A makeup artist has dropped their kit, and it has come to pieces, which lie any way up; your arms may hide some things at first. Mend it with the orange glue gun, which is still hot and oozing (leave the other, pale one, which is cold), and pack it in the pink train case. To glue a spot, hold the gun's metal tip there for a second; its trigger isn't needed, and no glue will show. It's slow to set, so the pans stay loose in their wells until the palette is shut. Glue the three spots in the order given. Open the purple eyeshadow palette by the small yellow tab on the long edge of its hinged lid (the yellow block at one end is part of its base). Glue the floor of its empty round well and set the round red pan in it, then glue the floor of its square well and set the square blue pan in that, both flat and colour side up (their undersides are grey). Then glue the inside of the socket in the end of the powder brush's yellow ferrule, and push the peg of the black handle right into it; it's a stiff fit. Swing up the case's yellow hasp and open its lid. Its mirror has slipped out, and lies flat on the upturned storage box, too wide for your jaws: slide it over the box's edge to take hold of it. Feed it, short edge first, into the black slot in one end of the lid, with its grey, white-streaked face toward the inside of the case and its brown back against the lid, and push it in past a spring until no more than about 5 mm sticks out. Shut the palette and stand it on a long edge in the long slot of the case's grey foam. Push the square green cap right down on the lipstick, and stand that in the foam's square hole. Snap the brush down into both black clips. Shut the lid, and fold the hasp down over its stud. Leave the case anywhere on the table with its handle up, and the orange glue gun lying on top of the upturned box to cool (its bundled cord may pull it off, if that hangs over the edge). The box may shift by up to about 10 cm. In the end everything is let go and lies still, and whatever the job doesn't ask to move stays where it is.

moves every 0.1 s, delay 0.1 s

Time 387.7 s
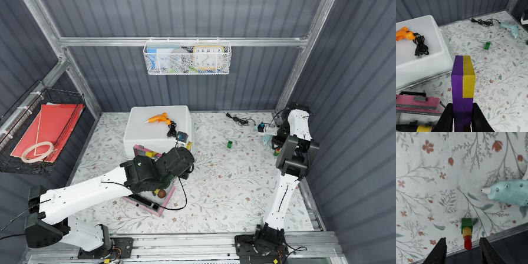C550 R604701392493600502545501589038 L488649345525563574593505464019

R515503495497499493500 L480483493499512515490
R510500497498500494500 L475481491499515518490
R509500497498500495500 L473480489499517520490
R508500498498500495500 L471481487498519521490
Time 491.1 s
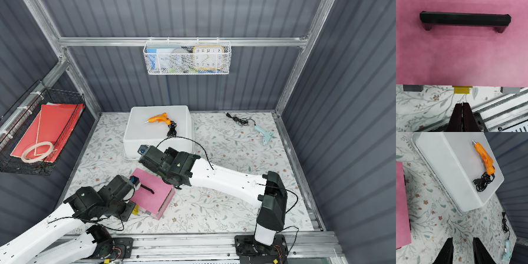C550 R475658353481566573552443564022 L434693313513596526591499458000

R541499504487509506500 L498506503502498501500
R532501502489507504500 L498506502
R532508498488508504500 L497507501
R533515496486508504500 L498505501
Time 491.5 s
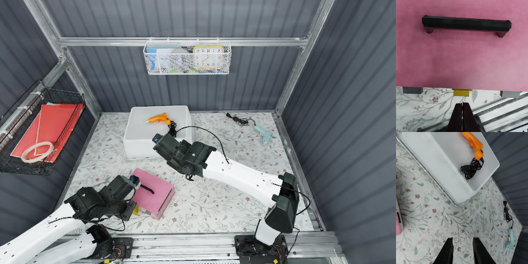C550 R487655356485569570562451561022 L434694314512595528592500460000

R537518496485510505500 L499503501
R543515496485512506500
R542513492486512508500
R537514489486511507500
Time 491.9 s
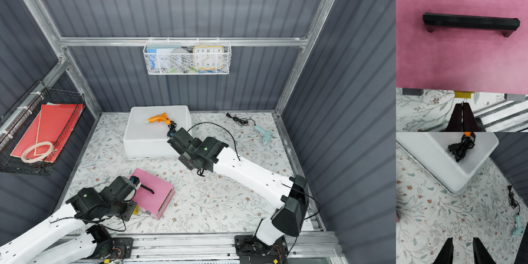C550 R500658358490576564572461557022 L434694314511595528592501460000

R537516487485512508500
R537517486485513508500
R532517485486511507500
R533516482486512508500
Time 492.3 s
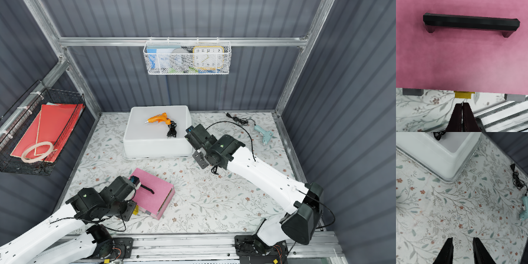C550 R515661356494582557584473548022 L434694314512595528592501460000

R534516480485513509500
R528516481486512508500
R526516479486512508500
R522516478487511508500
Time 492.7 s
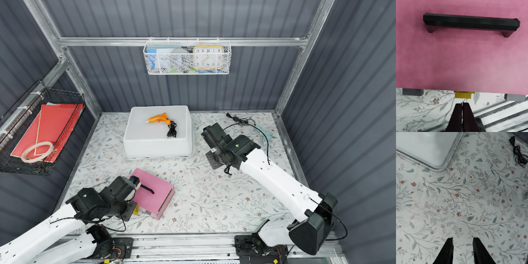C550 R524663353495585552591482539022 L434694314512595528592501460000

R523517478487511508500
R516513481489508507500
R511511482490506506500
R508511483491505505500
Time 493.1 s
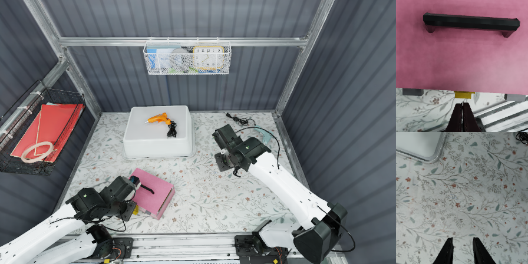C550 R530665350495588547595490529022 L434694314512595528592501460000

R508512483491505505500
R508511484491505505500
R506510485492505504500
R505509486492504504500
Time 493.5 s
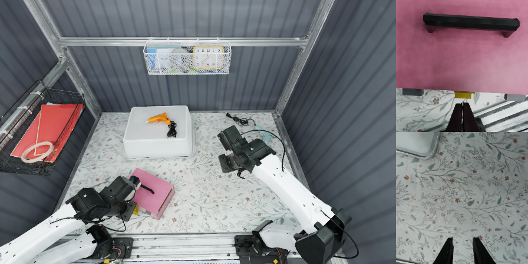C550 R534667348494590544597495524022 L434694314512595528592501460000

R505510486492504504500
R506509486492504504500
R504509487493502503500
R501507488494501502500
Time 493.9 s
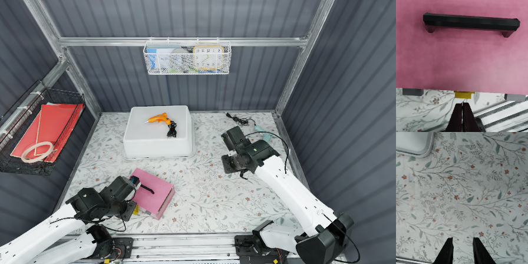C550 R536668346494591542598498520022 L434694314512595528592501460000

R499507489494500502500
R498507490495500501500
R498507491495500501500
R499506491495500501500
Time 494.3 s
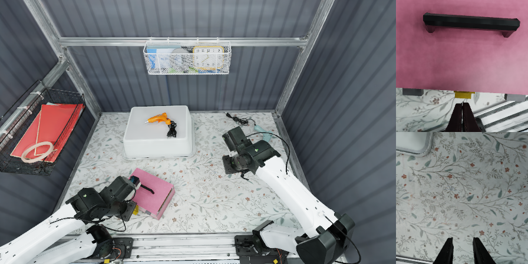C550 R536668346494591541598498519022 L434694314512595528592501460000

R499505492496499501500
R498503494497499501500
R499502496
hold
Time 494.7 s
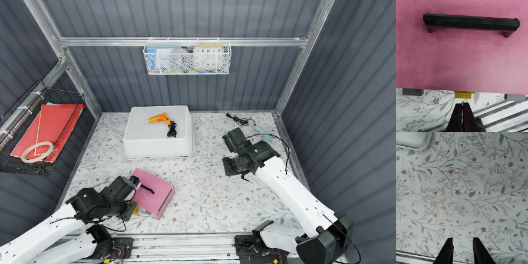C550 R536669344493592538598500519022 L434694314512595528592501460000

hold
hold
hold
L498508495499502500500
L496517490498504500500
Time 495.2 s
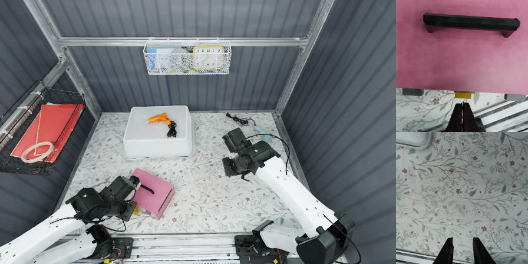C550 R536669343492592537598500519022 L434695314511595528592501460000

L497524490498504500500
L500524494499504499500
L505518501500503498500
L508514505501502497500
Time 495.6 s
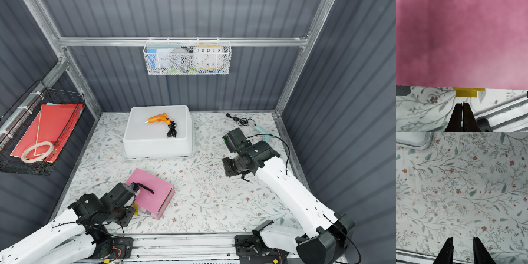C550 R536669343492592537598500519022 L431704310509597524590502457000

L510509510502501496500
L510507512502501497500
L511505514502500497500
L511504516502500497500
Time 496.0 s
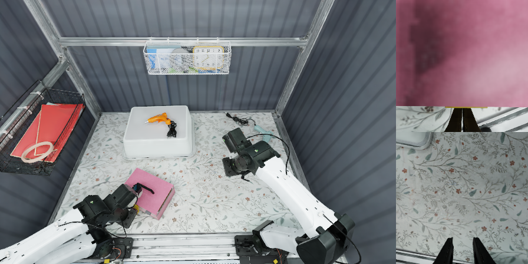C550 R536669343492592537598500519022 L432707311510597524589502455000

L509501514502499497500
L508499511503500497500
L507498509503500496500
L507497509503500496500
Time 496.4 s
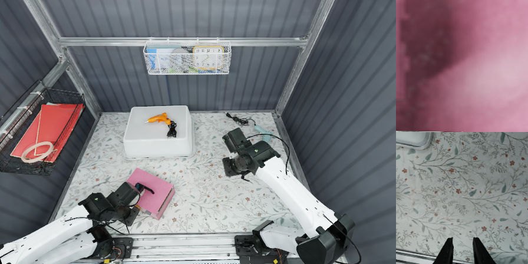C550 R536669343492592537598500519022 L433708312510597523589502455000

L506483506503499496500
L504469504503499496500
L503456501503499497500
L501450497502499498500
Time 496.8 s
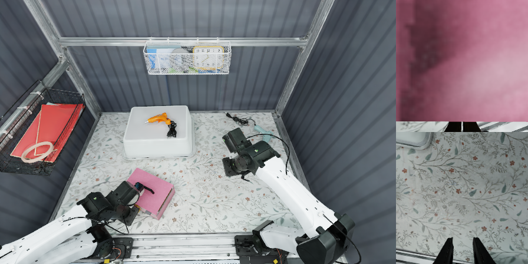C550 R536669343492592537598500519022 L434702314512596525589500455000

L497466494
L493484491498499502500
L492497492497498503500
L495498495498498502500
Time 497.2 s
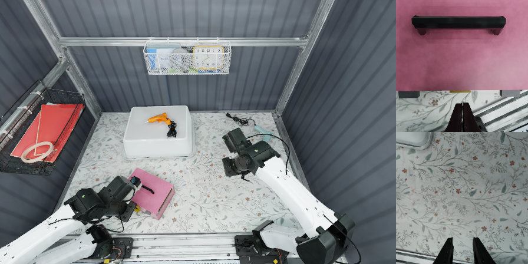C550 R536669343492592537598500519022 L434694313514595526589499455000

L497497498
L498497499
L499496500
L500496501
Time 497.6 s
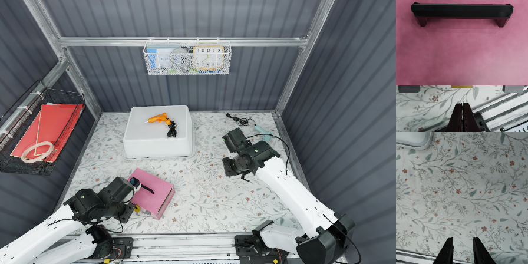C550 R536669343492592538598500519022 L433694312513596525590499456000

L500496502
L500498502
hold
hold
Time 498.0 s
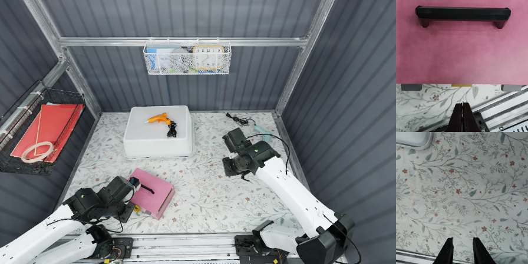C550 R536669343492592538598500519022 L433693312513596526590500456000

hold
L488494507500494500540
L476487514500487500540
L475486514500486499536
L473486510499488499512
L471487506498489499506
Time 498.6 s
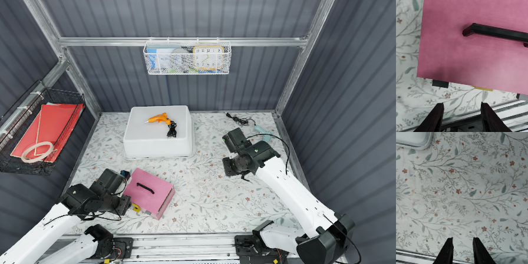C550 R536669343492592538598500519022 L425689318507595530596501473050

L474488504498490499500
L474487501498491499500
L476489498498492499500
L475489498498491498500
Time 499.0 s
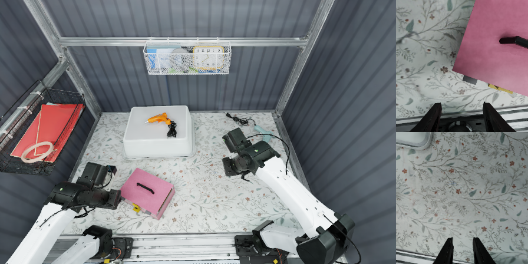C550 R536669343492592538598500519022 L414684320501595530600502492050

L486493497499496498500
L491495496499498498500
L493496495499498497500
L491495496500497497500
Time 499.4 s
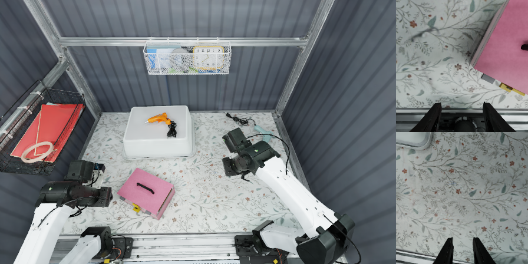C550 R536669343492592538598500519022 L408682319497596529600503501050

L492494497500497497500
L496496498501499498500
L497496498501500498500
L497497498500499497500
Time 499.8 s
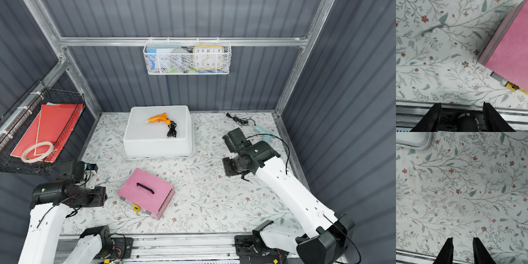C550 R536669343492592538598500519022 L404680318495596529600503507050

L496496498501498497500
L498496499501499497500
L501498500
L503499501501502497500
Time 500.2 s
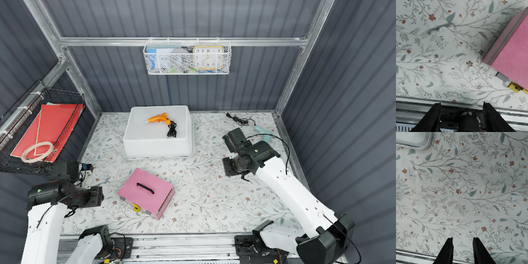C550 R536669343492592538598500519022 L402679317494596529599503511050

L504500501501502497500
L504500501501502497500
L504500501501502497500
L504500501501502497500
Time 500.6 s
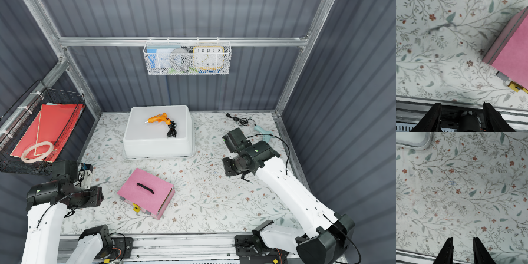C550 R536669343492592538598500519022 L402679317495596529599502510050

L504500501
L503500501
L502500501
hold
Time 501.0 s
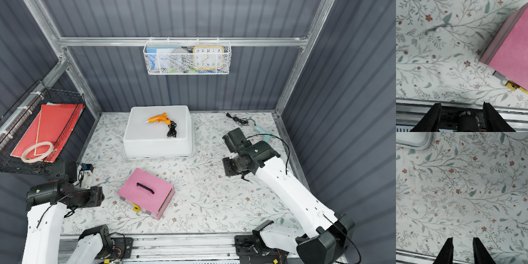C550 R536669343492592538598500519022 L403679318497595530600500509050

hold
hold
hold
hold
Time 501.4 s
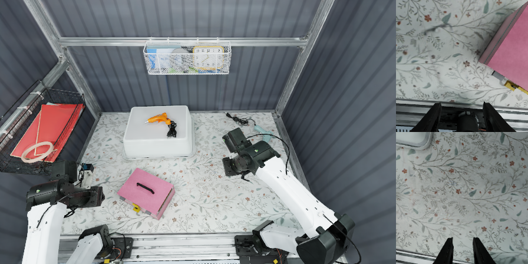C550 R536669343492592538598500519022 L403679318498595530600500509050

hold
hold
hold
hold
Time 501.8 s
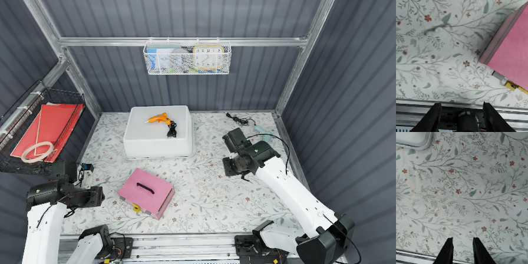C550 R536669343492592538598500519022 L403679318498595530600500509050

hold
hold
hold
hold
